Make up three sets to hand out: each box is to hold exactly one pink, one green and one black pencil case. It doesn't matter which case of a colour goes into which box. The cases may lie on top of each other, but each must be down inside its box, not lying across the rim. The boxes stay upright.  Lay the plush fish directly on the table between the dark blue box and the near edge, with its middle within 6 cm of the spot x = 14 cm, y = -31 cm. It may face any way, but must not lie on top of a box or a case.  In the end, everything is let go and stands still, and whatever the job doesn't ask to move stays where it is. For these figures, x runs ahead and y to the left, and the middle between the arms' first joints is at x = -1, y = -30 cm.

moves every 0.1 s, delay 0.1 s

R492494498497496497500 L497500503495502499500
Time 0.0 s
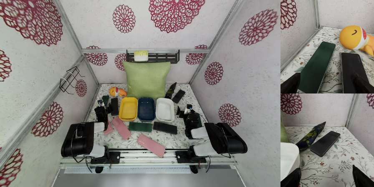C550 R595675356515520597599492486086 L414677362468534589594501533086

R484487496494492495500 L495500506489503499500
R469472492490484490500 L491498512480507497500
R455465490485477485500 L486494516474509497500
R442468484476471480500 L484499516464513495500
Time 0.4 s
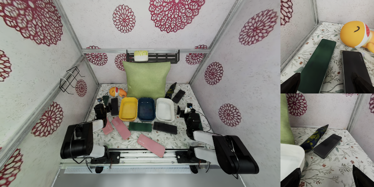C550 R590665355509519598599487494086 L411676365471544585595502531086

R437481477467468475500 L487511511455516493500
R434494471460466472500 L490525505447517491500
R435500466459465470500 L493537496442518490500
R435503462460466470500 L497541486444517489500
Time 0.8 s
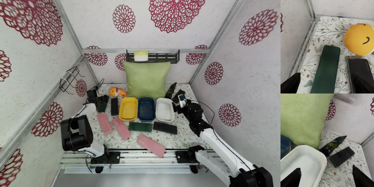C550 R569646353484536592591469529086 L403670378482569570598507519086

R435502461463467471500 L499538478448516490500
R434504461468471474500 L503533471457513491500
R435503462473476478500 L506526469465510492500
R436508464477480480500 L508518469475507494500
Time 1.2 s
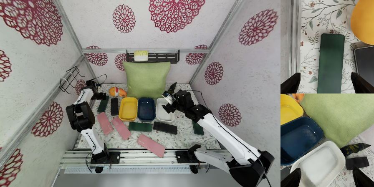C550 R543640346467567567564464567086 L400678381494593536600505503086

R437510470481482481500 L506509475484504495500
R442525475483484482500 L504504481490502497500
R446538479484485483500 L502501489494501498500
R461557483484484483500 L501500493496501498500
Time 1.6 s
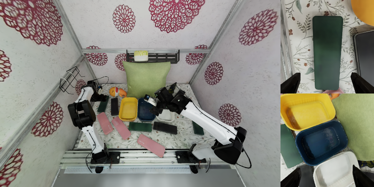C550 R518644339467583545540469586086 L401682376499597522600502498086

R471566487485483484500 L500500495497501498500
R483567490486483486500 L500501496
R488563490488482489500 L500502496
R491551491490484492500 L501502497
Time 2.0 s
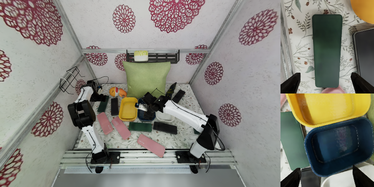C550 R510663337477593529524477594086 L401681375499598521600501498086

R494540491492486494500 L501501500
R495522493495490497500
R497511493497493499500
R498505494498495500500
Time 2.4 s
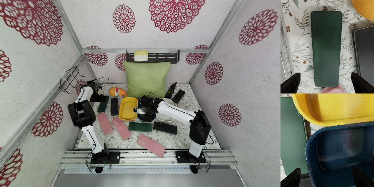C550 R508676336481596518511483598086 L401682374500598520600500497086

R499505494498497499500
R500505493497497499500
R501505493497498499500
R501505493497498499500
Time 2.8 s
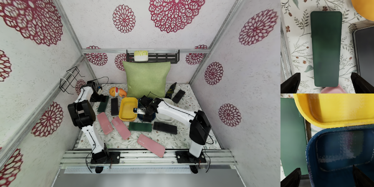C550 R507676336480596518509483598086 L401682374501598520600500497086

R501504495
R501502496
R501502497
R501502498
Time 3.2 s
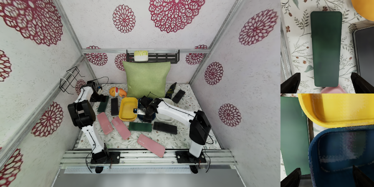C550 R507677335480597516507485599086 L401682374501598520600500497086

hold
hold
hold
hold
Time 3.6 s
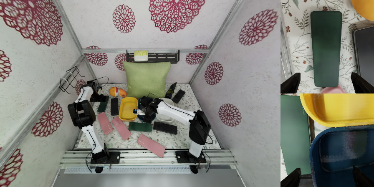C550 R508678335480597515507486599086 L401682374501598520600500497086

hold
L500507502
L500515504
L500526507
L500534509
L501537506
L502535504
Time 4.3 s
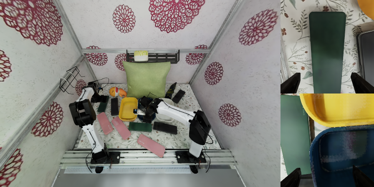C550 R508678335480597515507486599086 L401688376501598519600500497086

L501527502
L501521503
L500514502
L501511501
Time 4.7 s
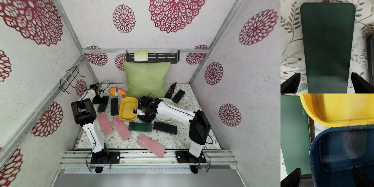C550 R508678335480597515507486599086 L401695377501598519600500497086

L501508499
L502507497
L503508496
L503508496
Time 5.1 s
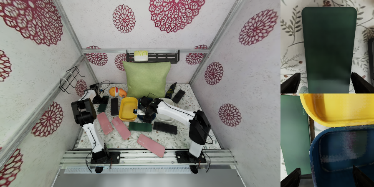C550 R508678335480597515507486599086 L400696378500598521600500497086

L502506496
L501502499
L500501500
hold
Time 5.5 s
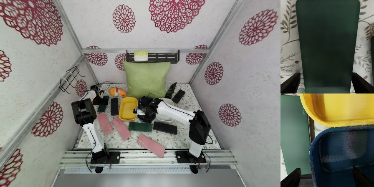C550 R508678335480597515507486599086 L401698377501598520600500497086

hold
R500508500 L500500500500499500460
R499516499 L500500499499499500460
R499521502500499499500 L500500499499500500460
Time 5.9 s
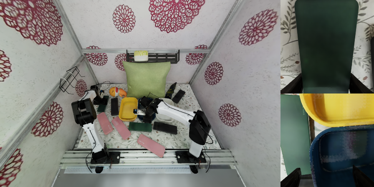C550 R508678334480597515507486599086 L401697377501598520600500498070

R497521507 L500500499499500500460
R496518512 L498491502499500500460
R498516515 L496482505
R499514514 L493466511
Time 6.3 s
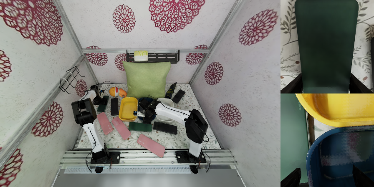C550 R508686335482597514506487599086 L401697377501598519600500498070

R500514513 L490452515
R500515511 L489443516
R500515509 L490442511
R500515508 L505448500496500499490
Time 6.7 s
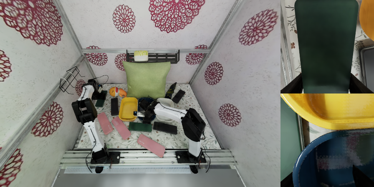C550 R507690337482597514506487599086 L398685384500597523600501498070

R500515508 L518453489494500498490
R501515508 L541464475493500498490
R501515507 L559471469494500498490
R501515501 L572479464496500498490
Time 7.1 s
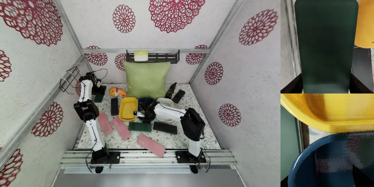C550 R507691337480597513505488599086 L403671386500598521600501498070

R502515495 L573471467
R502515490 L568469472507497501490
R503515485 L565475476509496501490
R503516480499501497500 L563482478508495500490
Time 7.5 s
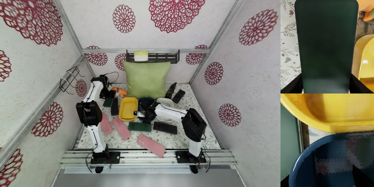C550 R506691337478596516506485599086 L429669372502599512600498494070

R503517476498501496500 L563485478508494500490
R505517479496501496500 L562487479508494500490
R507517482495501495500 L561487478508494500490
R509510487495501495500 L550491482508493499490
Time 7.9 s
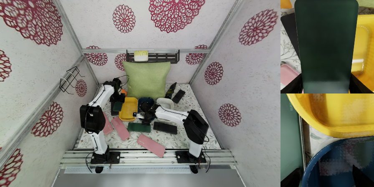C550 R505691335476595520507481598086 L452670363501599513600500494070

R510502490495500495500 L539494487507493499490
R509486488495500495500 L525499492507493499490
R509469485495501495500 L517501497507494499490
R503457484495504502500 L511504499507495499490
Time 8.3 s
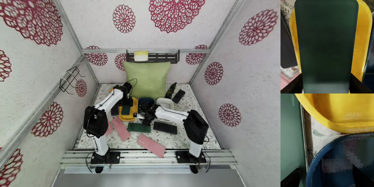C550 R507690333480597516506484599086 L467673356501599513600500495070

R497448485497507509500 L509506502508496499490
R491458472497510515500 L505508504508497499490
R483470461496512519500 L503510506508498499490
R478488452495513520500 L501515509508498499490
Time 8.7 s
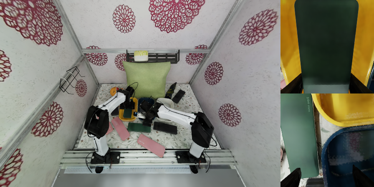C550 R507681327476596514512488599086 L470681354500599512600501498070

R474498453494515521500 L500521511508499499490
R475496467496515520500 L500525511507499499490
R476493477497513519500 L501527511507500499490
R481490490498510515500 L501524511506500499490
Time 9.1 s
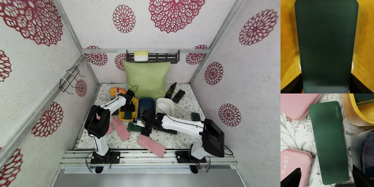C550 R503684311465593512523496597086 L470690354500599515600500499070

R484484499500507512500 L501520511505500500490
R487480504502505510500 L500509510505500500490
R490481504502503509500 L500502508504500500490
R491482503502501508500 L499500504
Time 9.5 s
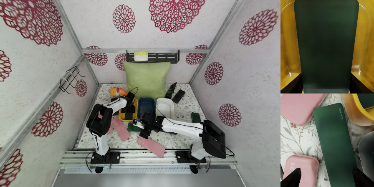C550 R500685309461591512530500596086 L470697355501598518600499499070

R492483502502501507500 L498500502
R494486502502501505500 L498500502
R497492501501500503500 L498500502
R498497501
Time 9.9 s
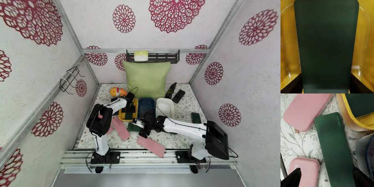C550 R499681310456589514531500595086 L470697356501598519600499499070

hold
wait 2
R502491501501498499500
R504483502501496499500
R520476508503491497500
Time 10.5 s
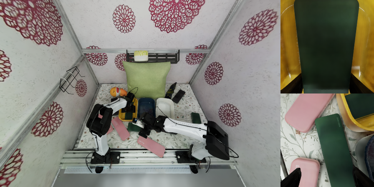C550 R499680310456589514530500595086 L470697356501598519600499499070

R535472514504486495500
R558479521505482492500
R570488522505477489500
R576497519505473487500
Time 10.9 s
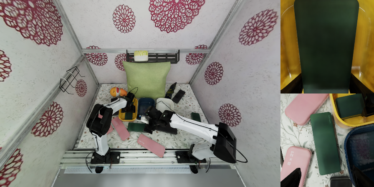C550 R509672316456589514521495598086 L470697356500598519600500500070

R578503515504470486500
R579505511503468486500
R579505509502467486500
R577505509501466487500
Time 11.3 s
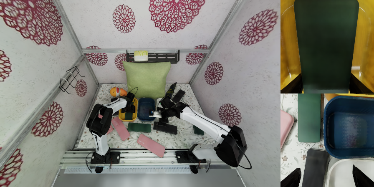C550 R533670327464592513501486599086 L470697356500598519600500499070

R574503509501466488500
R564507509501467490500
R557516506499469490500
R538523499497474492500
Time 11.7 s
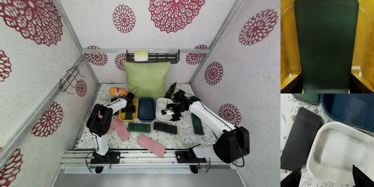C550 R557670335471595512476481595086 L470697356500598519600500499070

R525525496497479493500
R513519493497485495500
R508516491495491496500
R506513491494495497500
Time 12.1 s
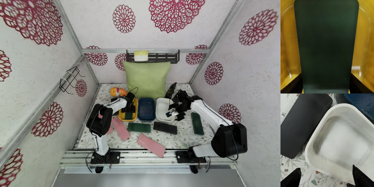C550 R564674336474596509458480589086 L470697356500598519600500499070

R506512491494497497500
R506512491493498497500
R506512490493499497500
R505510490493500498500
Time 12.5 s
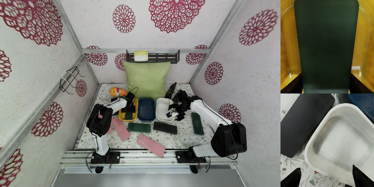C550 R564675336474596508455481587086 L470697356500598519600500499070

R504506491495500498500
R503502494497500499500
R501501497
R501501498
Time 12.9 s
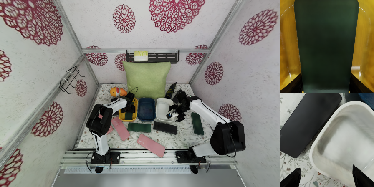C550 R565676334476597504454485588086 L470697356500598519600500499070

hold
hold
hold
hold
R499509501 L500499500500500500517
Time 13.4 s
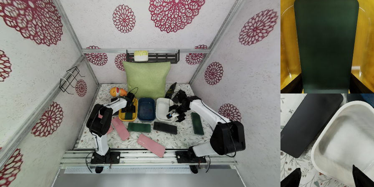C550 R565677334476597503454486588086 L470697356500598519600500499070

R498518502 L500499500500500500517
R497527505 L500490500500500500516
R496529510 L500481500
R495524514504500501500 L500462500
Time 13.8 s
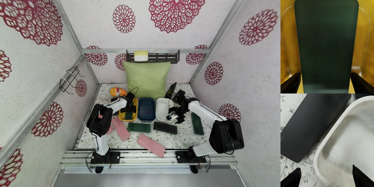C550 R566683332477597499454490588086 L470697356500598519600500499085

R495519515505500501500 L501445501
R495515514505500501500 L500434501502499499500
R496514512505500501500 L498432497
R496515510504500501500 L482446497500496498500
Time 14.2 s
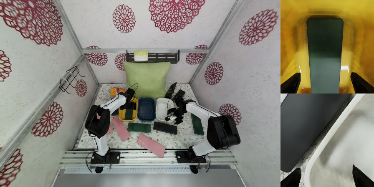C550 R566690334477597500454489588086 L471684359501598521600499499085

R496515510504500501500 L469461497498495498500
R496510509503500501500 L447478502497492497500
R496504509503500501500 L436486509498491496500
R495500502503500501500 L432491514500492494500
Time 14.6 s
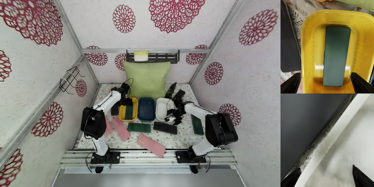C550 R565695335477597500454489588086 L460675360500598520600498507085

R494498495503500501500 L434493516502493494500
R492498489 L445500516502496494500
R490494488504500501500 L455508517502497494500
R490491489505501501500 L474516515502499494500
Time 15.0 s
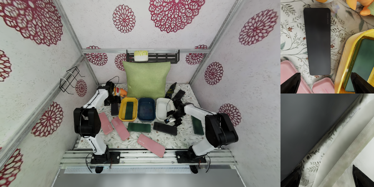C550 R565697331477597499454490588086 L436675364501598519598495520085

R491492489505501501500 L488520512502500495500
R491493489504501501500 L498512509503501496500
R491494489504501501500 L503507505502501496500
R493494495504501501500 L503503504501501497500
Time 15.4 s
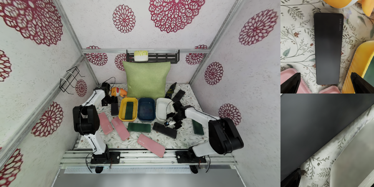C550 R564696326477597500453489588086 L430680366503598520597493521085

R494494500504502501500 L502503503500501497500
R497486507504502501500 L502503501
R498478510504501501500 L502503501
R499461508503503502500 L501502501
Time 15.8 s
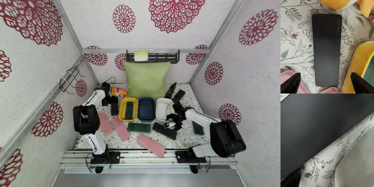C550 R563696324477597500454489588086 L431680367504598521598492521085

R499446506504504503500
R500442499502517506500
R500446492498529510500
R498463478494537513500
